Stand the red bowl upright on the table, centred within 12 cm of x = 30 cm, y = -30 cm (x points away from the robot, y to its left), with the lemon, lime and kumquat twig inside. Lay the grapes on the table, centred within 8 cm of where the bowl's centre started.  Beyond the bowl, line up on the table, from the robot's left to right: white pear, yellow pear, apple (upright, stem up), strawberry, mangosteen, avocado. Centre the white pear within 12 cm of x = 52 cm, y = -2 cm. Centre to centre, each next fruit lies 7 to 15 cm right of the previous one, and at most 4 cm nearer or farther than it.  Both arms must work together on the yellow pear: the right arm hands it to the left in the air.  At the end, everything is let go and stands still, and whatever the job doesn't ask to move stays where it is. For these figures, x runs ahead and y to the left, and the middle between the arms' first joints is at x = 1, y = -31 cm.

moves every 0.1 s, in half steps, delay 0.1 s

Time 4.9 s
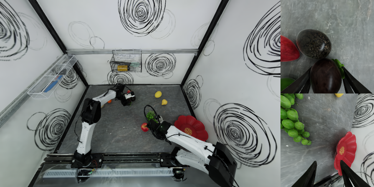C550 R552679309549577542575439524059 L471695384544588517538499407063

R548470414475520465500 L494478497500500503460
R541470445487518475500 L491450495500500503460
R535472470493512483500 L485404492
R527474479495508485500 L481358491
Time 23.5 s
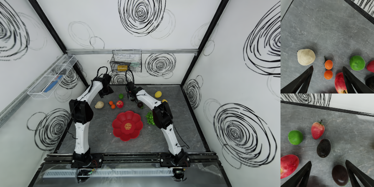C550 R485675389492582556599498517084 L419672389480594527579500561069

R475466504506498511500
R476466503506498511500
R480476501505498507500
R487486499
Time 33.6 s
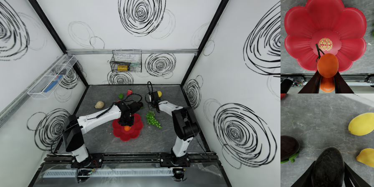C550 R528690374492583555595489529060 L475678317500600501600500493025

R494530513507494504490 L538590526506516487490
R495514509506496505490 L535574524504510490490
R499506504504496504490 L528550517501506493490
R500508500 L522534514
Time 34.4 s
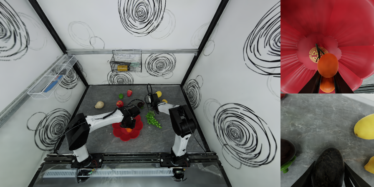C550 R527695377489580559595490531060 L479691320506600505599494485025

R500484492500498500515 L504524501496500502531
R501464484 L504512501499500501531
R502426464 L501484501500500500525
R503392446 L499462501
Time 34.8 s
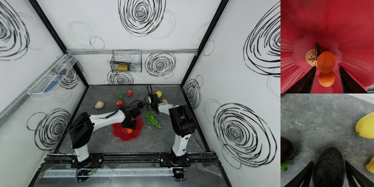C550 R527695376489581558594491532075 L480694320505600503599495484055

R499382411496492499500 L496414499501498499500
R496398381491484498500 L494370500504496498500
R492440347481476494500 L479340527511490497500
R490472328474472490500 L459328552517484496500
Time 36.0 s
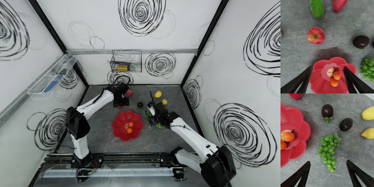C550 R525671332478587545583492555089 L461668361504597525599493511074

R503500479494500497500 L440484675537476501500
R503500481 L439494673535478499500
R503498484 L451514639530482503500
R502496491 L462526606526486501500
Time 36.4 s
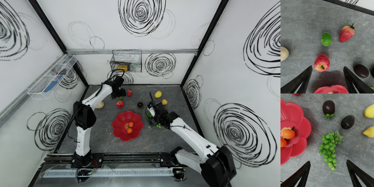C550 R525672330479588543583493556089 L451670386500593538597490523074

R501496496 L482508562520492502500
L495488541518496500500
L500478527514498502500
L500480521511498502500
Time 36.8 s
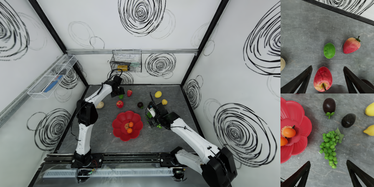C550 R526672328479588542583493555089 L447675394499591542596489527074

R499498504 L500482518511498502500
R499498504 L500480518510498501500
R497498503 L499482516509500502500
R499498504 L501484511507500501500
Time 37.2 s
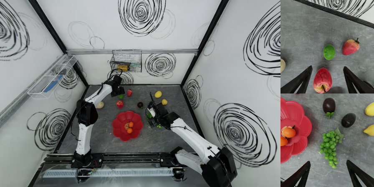C550 R526672328479588542583493555089 L447674396498590544596489527074

R497498503 L500490508
R500498503 L502496504
hold
hold
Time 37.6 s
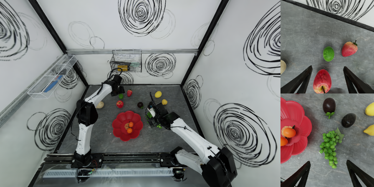C550 R526672328479588542583493555089 L447673397497589546596489527074

hold
R496528510 L503530511
R495556517 L505562521
R493588523 L505600531
R490606529 L502632531
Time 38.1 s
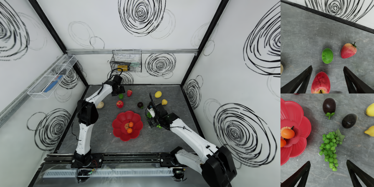C550 R525676329479588542583493555089 L448675400498587548596488527074

R489594533 L500626524
R485576538506500503500 L500602521
R488552535509500505500 L499558516
R492538530507500504500 L498528509
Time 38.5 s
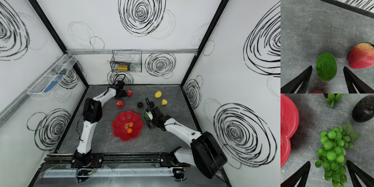C550 R524691332480590540583494555089 L449693403497589546596490526074

R497524521506500503500 L495516503
R501518514 L493516496
R503516505 L491518492
R507518501 L491520492
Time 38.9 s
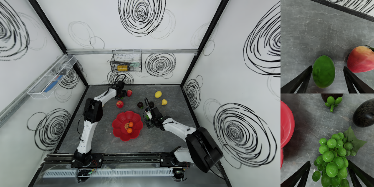C550 R522693335478587543583493555089 L450694405498587549596488526074

R508518497 L491522492
R510520495 L491520492
R510520495 L493516493496500499460
R510520495 L495514493497500500460
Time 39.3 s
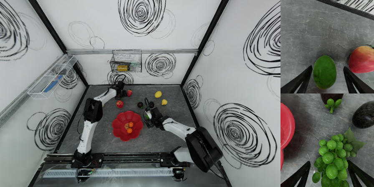C550 R522693336478587544583493555089 L449695405498588548596488526065

R508516497497500497460 L497514495497500500460
R504510498499500499460 L495512493496500499460
R500504497497498500460 L495484488494500500460
R498502496497498500460 L496456483494500500460
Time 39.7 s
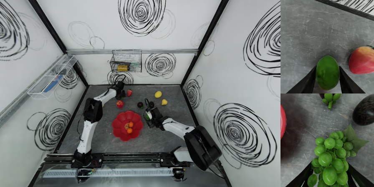C550 R523695335480588543584493554071 L449695405498587549596488526049

R498474493497498500460 L494410476
R501446490499498501460 L494366471
R503400484 L497340476
R505360483 L500330482507500498490
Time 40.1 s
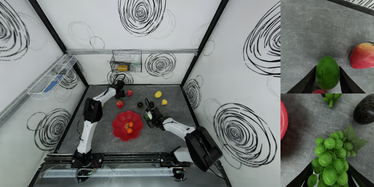C550 R524694334480589541583493555071 L449690403496590544596491527049

R501352490 L499366480507500498490
R505372486 L499404480
R509430478494500497490 L499436483
R510468477493500496490 L502442489
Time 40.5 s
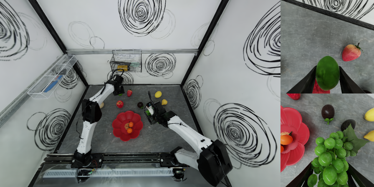C550 R523673334478587545583493555071 L448678401497590544596491527049

R508482483 L504440496508500497490
R501476493 L506438500510500495490
R497472500 L504440501510500495490
R496470504506500503490 L504448501510500495490
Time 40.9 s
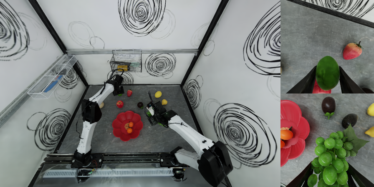C550 R525674331480590540583494555071 L448676401496590543596491527049

R496470507506500503490 L503468500505500497490
R496476507506502503490 L501492499
R497488503 L500512500
L501516499
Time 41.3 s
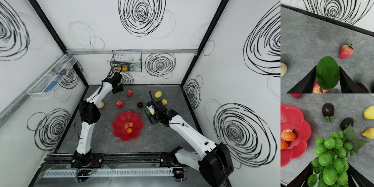C550 R524670332479588542583493555071 L448669401498588548596488526049

L501516501
L501516501
L501514501
L501514501
L500514500
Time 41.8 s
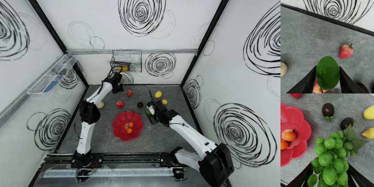C550 R524670332479588542583493555071 L448669401498588547596488526049

L500514500
L500514500
L500512500
R531504495500506500490 L505498486499496501490
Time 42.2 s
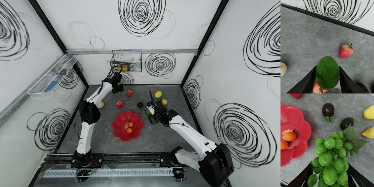C550 R524670332479588542584494555071 L448669401498588547596488526049

R559508488500512500490 L508480470499494501490
R609516474500526500490 L515476444499490501490
R646530459497536497490 L521468420499486501490
R661538449493542496490 L527454395504482501490
R658540446491544498490 L529438392513476498490
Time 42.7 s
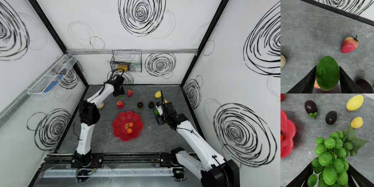C550 R542669330488586549593492537071 L451673392495591541595492530049

R647540447490542499490 L530442379515470498490
R637542448490540502490 L531450375517464496490
R628542450490534502490 L532464368514460496490
R622540454492532503490 L531470364513456498490
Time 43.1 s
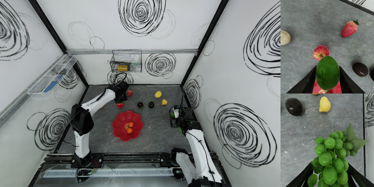C550 R570672324505587550600492504071 L458669370491591541592492538049

R615562458495528503490 L525474361511454499490
R610584467496526504490 L516478353507452501490
R569608486499514504490 L506508361506454503490
R534608507503502503490 L498536370506454503490
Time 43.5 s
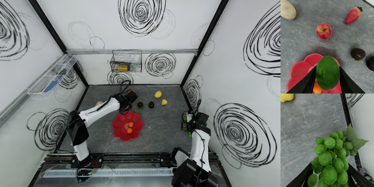C550 R592681316516589542597493479071 L469668348486590541585490552049

R508584521508494500490 L482582412504456504490
R507562522511494497490 L475610453506458505490
R505534521511494497490 L475608491509468502490
R502520515508494497490 L481604512510476501490
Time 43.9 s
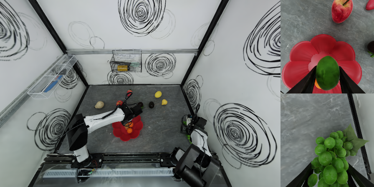C550 R594694316516590541597493477071 L469681332478590537575492565049

R498514509506494500490 L485576514510486501490
R492516503503494503490 L487548515510490501490
R489520498502494504490 L487522512509494502490
R486522495499494504490 L484510509506496505490
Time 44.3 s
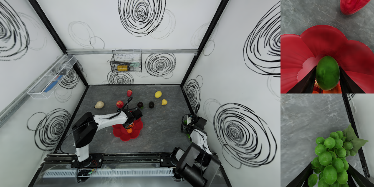C550 R596694318519588545597491477071 L470693333478590537571489570049

R487518494499494504520 L478508504503496508490
R491508498500496503520 L473508500502496510490
R490482493500496503518 L473508497501496511490
R489462485 L471510496501496511490
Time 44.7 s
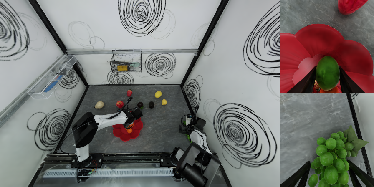C550 R595695318517588545598492479089 L470694335479590539570486570049

R480420490496502504500 L476508497499498510518
R473384500496506504500 L480506495498498509518
R457394548489520512500 L487488488497498506516
R439430577479536521500 L498466485
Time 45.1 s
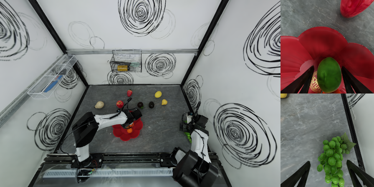C550 R592683321516586548598493482090 L468694335476589539570488571065

R432476600466554532500 L509420475500504503500
R445496609462570533500 L517378469503506500500
R457496614462580530486 L528336490508518500500
R460480620468582527486 L526316510513528501500
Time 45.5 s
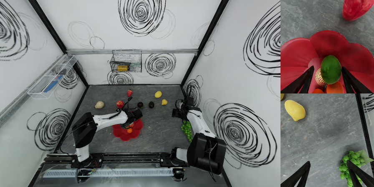C550 R579678342506594533595505470087 L468687332472588538570492571066

R461480613469580526492 L511352566515540508500
R457484599466574523500 L498398611514548515500
R456488579464564522500 L491442645512556519516
R456490568464556522500 L498462667515560519516
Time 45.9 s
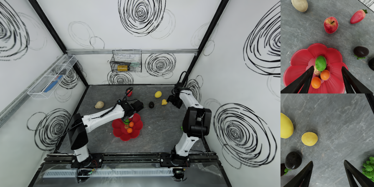C550 R571676368501598521580512441077 L469668343477585547580489559069

R459492549467548519500 L517474676518568519508
R462492539468542517500 L530474680521572516500
R470494516471532512500 L539466685525574511500
R477496498474524509500 L544458687526574507500
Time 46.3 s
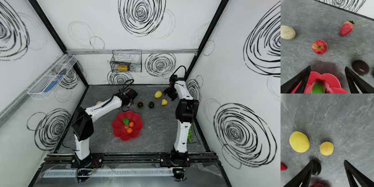C550 R565675385494599515566515426077 L465670368479581554593498538081

R487498472475516504500 L547464687526570504500
R494498465477512501500 L549472686526568504500
R498498463480508498500 L548490647523558502500
R500498470486506498500 L549502611521550500500
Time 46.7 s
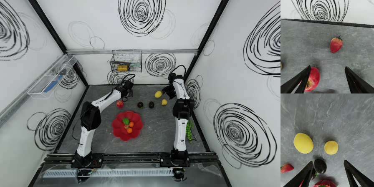C550 R563675387491599510560513421077 L464673396490578562599503513081

R499500475487506496500 L550486564520538496500
R500502476489504498500 L549462544521528492500
R500500479490504496500 L550440534522520487500
R501500487494502497500 L544436532522516487500
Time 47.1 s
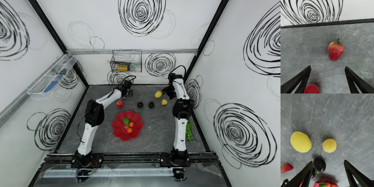C550 R563675385491599506559510420077 L464680403495578562600507500081

R503500494 L541438529520512486500
R506500500 L540438528520512486500
R504500501 L535446524518510486500
R504500501 L526460516514506491500
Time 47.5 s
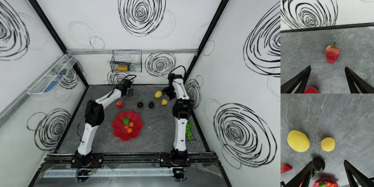C550 R562675384491600504558508419077 L467677405499575566600504496081

L517472508508504494500
L511478502505502497500
L503484500
L499488499
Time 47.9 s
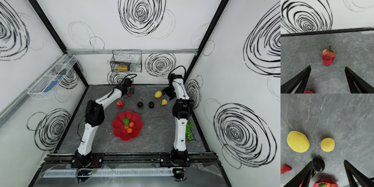C550 R563675384492600504558508419077 L470674407503573568600501494081

L496490499
L496490499
L496490499
L496490499
R499496501 L496492499
R500494503 L497492500
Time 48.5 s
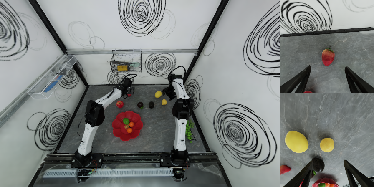C550 R563675383492600503558507419077 L470674407503573569600501494081

R500494503 L497494500
R500494503
R500494503
R500494503
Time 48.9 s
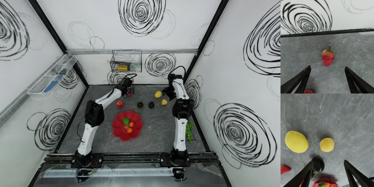C550 R563675383492600503558507419077 L470673407504572569600501494081

R500524508 L504500528508498497500
R501554514 L513498557515500492500
R498588514 L515540573514500494500
R498602514 L514604577507500498500
R495586517507500498500 L494692546486500509500
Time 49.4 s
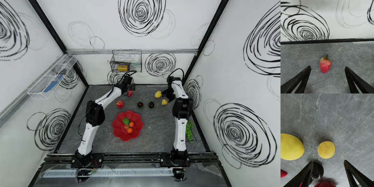C550 R563685383492600500558505419077 L473665414507564577600496493081

R494566522511500499500 L481736518471500514500
R494538522511500499500 L482684502477502511500
R495518517510500498500 L490622499485502508500
R496504513507500498500 L496574499492504503500
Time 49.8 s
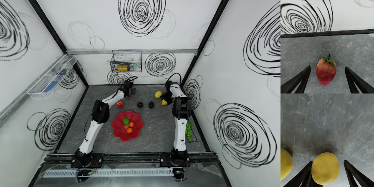C550 R562696384492600502558506419077 L471687417504570571600500495081

R496504504 L499558501496502502500
R496504499 L497562500493502502500
R497504497 L497566497492502503500
R497504497 L494566495490502505500
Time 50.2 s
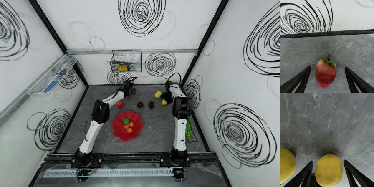C550 R562696386493600504559508419077 L472688418505569572600500494081

L493560493490502505500
R500498500500502500460 L494538495492500503460
R500500500500502500460 L497510500497500500460
R500498500500500500460 L501492501501500499460
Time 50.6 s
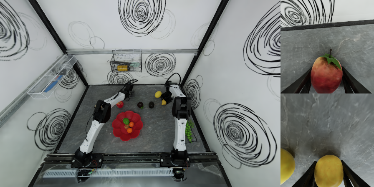C550 R562697385493600504558507419055 L471697417503572569600502493058

R500498500500500500460 L501490501501500499460
R500476497500500500460 L501462496501500499460
R500452497500500500460 L501434490501500499460
R503414497 L500390482
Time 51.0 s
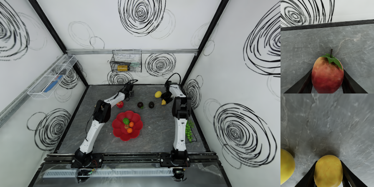C550 R562696385493600504558507419052 L471697417503573569600502493054

R503380500 L500346470
R503378497 L501322472
R503398484 L504312474510500495490
R503446476492500500490 L502356480508498497490
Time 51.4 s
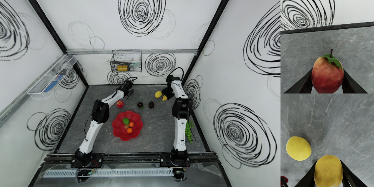C550 R562679388493599510558512420052 L470686415503574567600502493054

R503488473486500501490 L502410480
R503518476485500502490 L502452480
R504518487489500501490 L502466480
R503518494492500500490 L505462486
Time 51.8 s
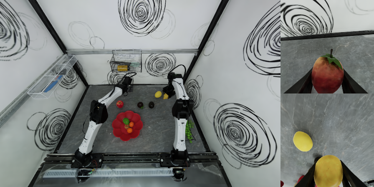C550 R562673385493599508558510419052 L469676414503573568600502493054

R503518497493500502490 L505460488
R503516500 L505458491
R503514500 L503456497507498495490
R501506501 L499458501507498495490
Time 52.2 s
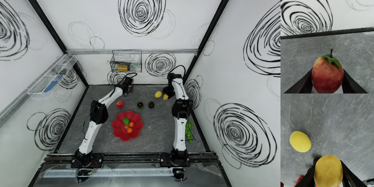C550 R562675385493600505558508419052 L470675412503574567600503493054

L497472503505498497490
L497492503
L497508503
L499512501
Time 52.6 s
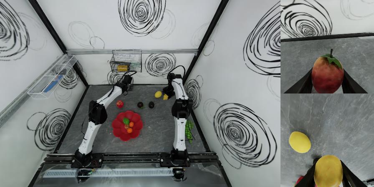C550 R562675385493600505558508419051 L470669413504572570600501494054

L499512501
L499512501
L499512501
L499512501
L501512501
L501510501
L501510501
L504514487
L506518473496500502490
L508528437492500500490
L516510410493500499490
L529490381494500495490
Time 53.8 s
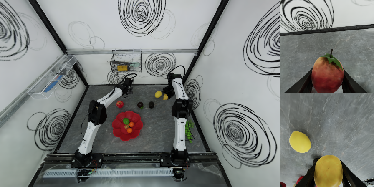C550 R562675385493600505558508419051 L469678406501577563600504494054

L537478369495500493490
L534508369494498492490
L526546375491496495490
L513580423493494496490
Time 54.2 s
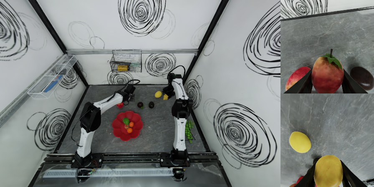C550 R562675385493600505558508419051 L475680384503582558600503491054

L504594466494492497490
L500574500501494496490
L498568511503494497490
L493562505
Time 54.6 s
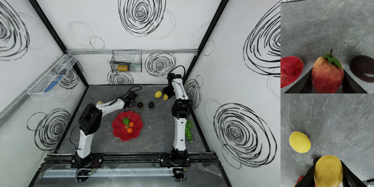C550 R562675385493600505558508419051 L477689377504583556600501492054

L492550500
R484494494503496503490 L489538498
R468488490505492507490 L487534496
R436474475509482516490 L486536495
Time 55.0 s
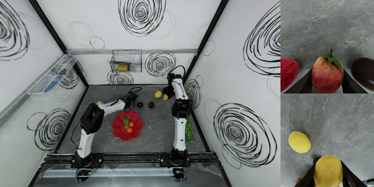C550 R562676385492600503559507419051 L478692378504582557600500492054

R412442472518474524490 L484538494496498504490
R379410470533462535490 L485534492496498504520
R361396472541454544490 L488522495496498504520
R348400466543446554490 L495484493499500501517
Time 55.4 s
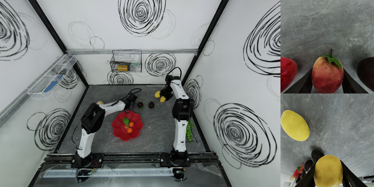C550 R551674378480598504566516426051 L476696377503583556600501493064

R344408465543440560490 L501454487
R341414459543436566490 L497416470504504498500
R336412455546432568490 L495378455507506495500
R333404453548432570490 L486352444523520486500
